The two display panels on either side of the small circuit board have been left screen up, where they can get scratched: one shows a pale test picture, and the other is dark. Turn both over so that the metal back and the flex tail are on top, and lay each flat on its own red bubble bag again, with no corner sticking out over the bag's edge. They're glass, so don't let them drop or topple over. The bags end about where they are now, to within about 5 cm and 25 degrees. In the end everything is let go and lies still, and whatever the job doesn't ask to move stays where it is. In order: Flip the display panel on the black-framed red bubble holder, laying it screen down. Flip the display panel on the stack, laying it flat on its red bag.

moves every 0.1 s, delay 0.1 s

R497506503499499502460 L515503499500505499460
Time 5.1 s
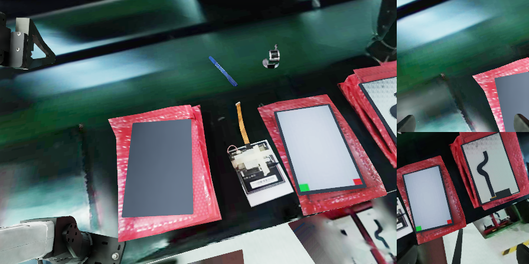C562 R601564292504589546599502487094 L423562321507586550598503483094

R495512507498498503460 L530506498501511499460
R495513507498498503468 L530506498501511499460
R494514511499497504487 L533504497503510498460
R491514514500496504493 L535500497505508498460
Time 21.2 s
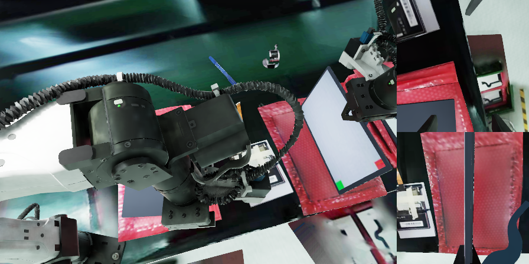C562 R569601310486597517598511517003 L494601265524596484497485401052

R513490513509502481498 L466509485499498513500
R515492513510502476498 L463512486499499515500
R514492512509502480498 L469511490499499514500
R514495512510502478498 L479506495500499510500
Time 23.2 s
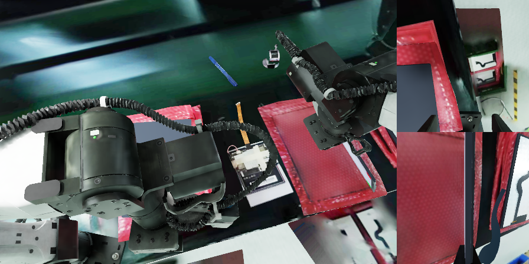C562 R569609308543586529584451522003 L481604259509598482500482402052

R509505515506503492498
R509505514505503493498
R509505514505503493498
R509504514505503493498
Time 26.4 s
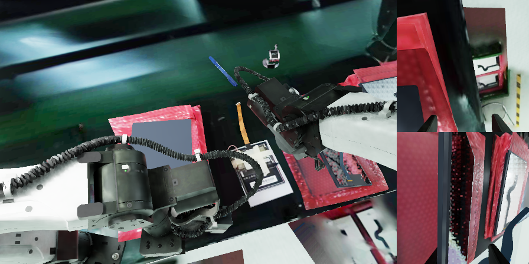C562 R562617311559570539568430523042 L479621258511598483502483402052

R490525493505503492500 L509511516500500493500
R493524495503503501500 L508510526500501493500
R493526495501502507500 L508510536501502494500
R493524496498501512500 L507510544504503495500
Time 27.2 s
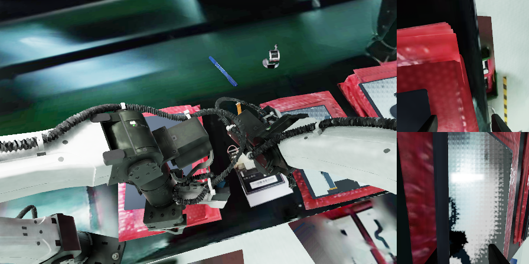C562 R557631308557572540571432519042 L481621267516594469503468405051

R485512493493499517500 L501513561516503499500
R483512493493499516500 L500513555516504500500
R483512493493498514500 L500513546516503500500
R480509492493498516500 L500511539515503500500
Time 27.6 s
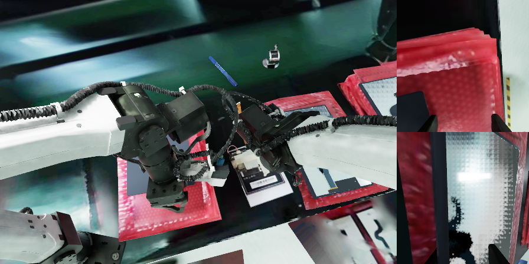C562 R557632308553576538576437518042 L481621276517594469502469405051

R476507491492498518500 L500509535515502500500
R476507491492498518500 L500508534514501500500
R477508492493497516500 L500507532514500500500
R480507492493497513500 L500505530512500500500
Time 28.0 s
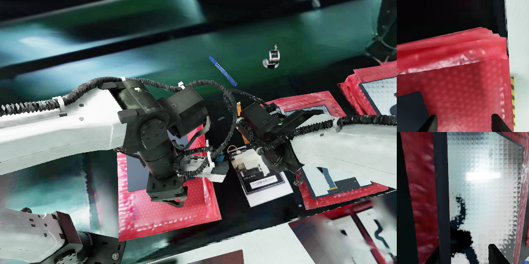C562 R556632308550578537579441519042 L481621278517594472500471404051

R481507493494498512500 L501503528511500500500
R482507493494498512500 L501500526511500500500
R482507493494498512500 L501498523509500500500
R482506493494498512500 L501495520508501499500
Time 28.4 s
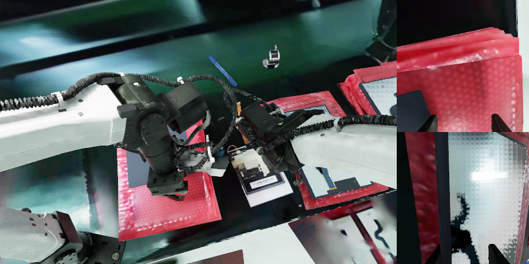C562 R556632308549579537579442519042 L481620282516596476501475403052

R482506493494498512500 L501497517507501499500
R482506493494498512500 L501499510504501499500
R482506493494498512500 L501501505
R482506493494498512500 L501501505
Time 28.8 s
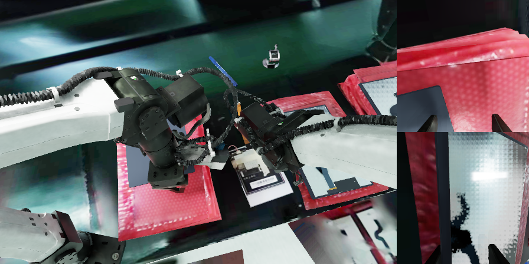C562 R556632308549579537579442519042 L481619285516597481502481402052

R482506493494498512500 L501500504
R482506493494498512500 L502500504
R482506493494498512500 L502500504
R482506493494498512500 L502500504
R482506493494498512500 L501501504
R482506493494498512500 L501501504
R482506493494498512500 L501501503
R482506493494498512500 L502501503
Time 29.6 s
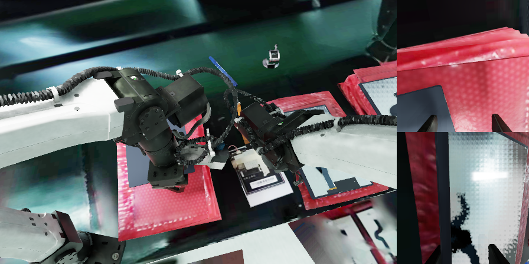C562 R556632308549579537579442519042 L481619286515597482501481402052

R482506493494498512500 L501501503
R482506493494498512500 L501501503
R482506493494498512500 L501501503
R482506493494498512500 L501501503
R482506493494498512500 L502501503
R482506493494498512500 L501501503
R482506493494498512500 L502501503
R482506493494498512500 L502501503
R482506493494498512500 L502501502
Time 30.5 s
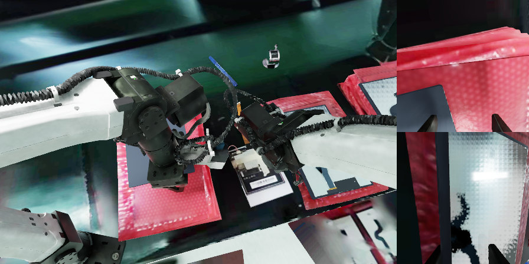C562 R556632308549579537579442519042 L481619286516597482501482402052

R482506493494498512500 L502501502
R482506493494498512500 L502501502
R482506493494498512500 L502501502
R482506493494498512500 L502501502
R483506493494498512500 L502501502
R483506493494498512500 L501501502
R482506493494498512500
R482506493494498511500
R482506493494498511500
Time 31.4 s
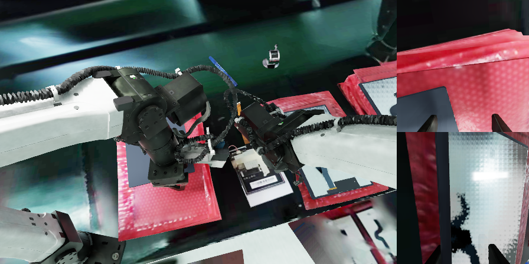C562 R556632308549579537579442519042 L482619287517597483500483402052

R482506493494498511500
R479506492494498511500 L498492504497498497500
R475505491494498512500 L496483509495496494500
R472505491494498511500 L492476520494494491500
R469504490494498511500 L490471524492495489500
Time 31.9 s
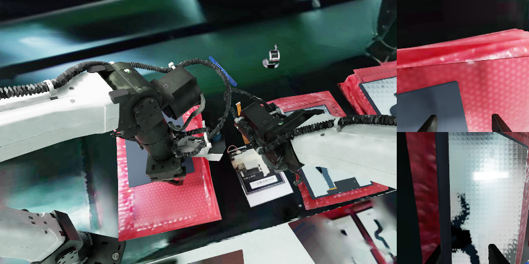C562 R555632308548580536580443519042 L480618291520597484504483402052

R471505490494498510500 L492478513492498492500
R476490491497498514500 L491483510490499493500
R483475492500499516500 L490487510488500493500
R486470493502499516500 L492488508488500493500
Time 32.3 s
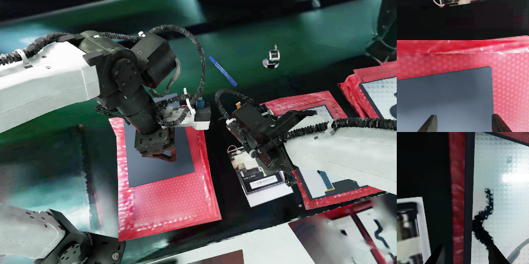C562 R548633307539585536585451522042 L477612301529594484509481402052

R481462490503499516500 L491488510490499492500
R478464485502499515500 L494489506489500492500
R473465481501499515500 L494489508489499492500
R476470484500499513500 L496491505490499493500
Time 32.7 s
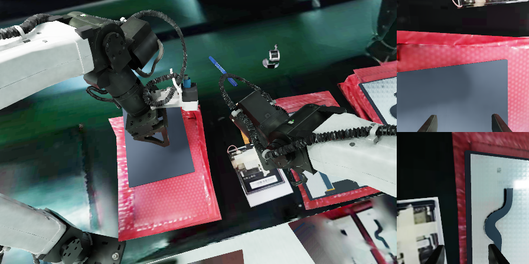C562 R543623306527587542591462519042 L473610309535592481511476404052

R470470485501499514500 L496491504490499493500
R466472483502499515500 L496490506490499492500
R459471479503499516500 L495490511490498491500
R466473482502499514500 L496491506490499492500
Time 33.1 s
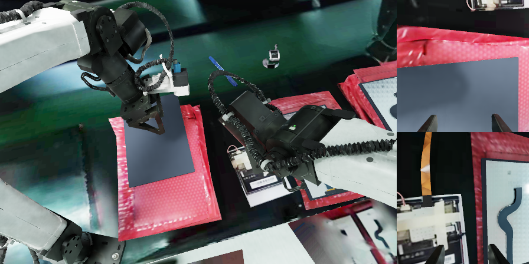C562 R535617303517588545594472520042 L470610316540589479513472405052

R465475484503500515500 L497492505490499492500
R464479483503501515500 L498492506489499491500
R457480480503500517500 L496492511489498491500
R463480484503500515500 L497493505490498492500
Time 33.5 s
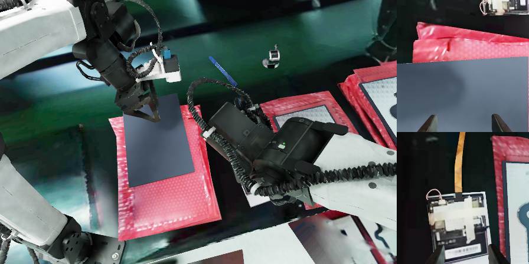C562 R524614298508587549596480519042 L467610324545586478514468406052

R461481487504501517500 L498493504489498492500
R456482489505501518500 L498493505489498491500
R448483488506500520500 L497493511489497490500
R456484491505500517500 L498494505489497491500
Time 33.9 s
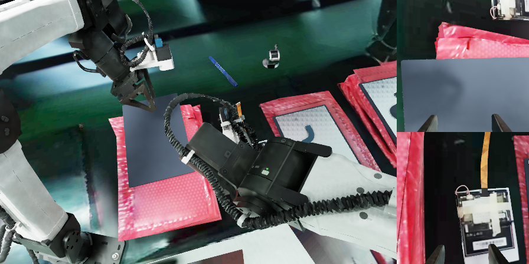C562 R514612293499586551598490519042 L464610331550583477515465408052

R456489494505501517500 L498495504489497491500
R454494494505501517500 L499495506489497490500
R447497493506500518500 L498497511488497489500
R455495495506500515500 L499497506489497491500
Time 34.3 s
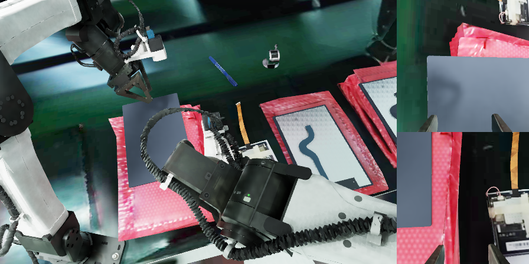C562 R503612289487583555598502520042 L461611338555580476517462409052

R455495497506501516500 L500500503488497490500
R456495499506501516500 L501500501488497490500
R455496499506501516500 L502501504489497490500
R457495499506500515500 L501502503489496491500
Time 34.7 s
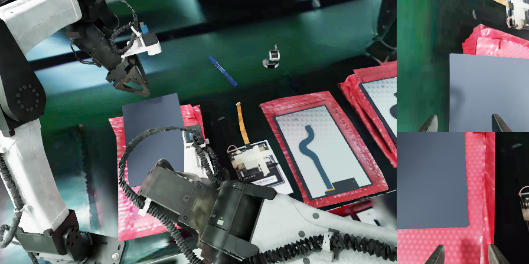C562 R492615287479579558597512520042 L458614344560576475517458411052

R465492501506501513500 L503499498489497492500
R469490502506501513500 L506498494489497491500
R472490503506500513500 L507498492490497491500
R473491502505500512500 L507499491490497491500
